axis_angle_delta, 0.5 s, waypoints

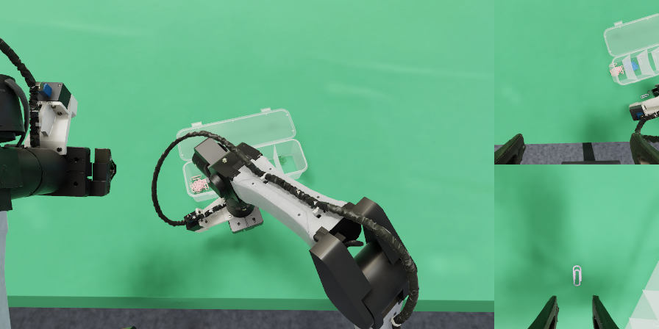R 276 25 38, -3 -3 -100, 95 32 -4, 33. L 272 269 301, 46 -1 -89, -2 -100 0, 93. Camera 49 13 779, 44 0 -90, 1 -100 0

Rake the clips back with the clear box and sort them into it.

right position: 0.0 0.4 -2.1; rotation: 0.62 -0.73 0.28 1.8; gripper: 3.3
left position: 0.0 0.0 0.0
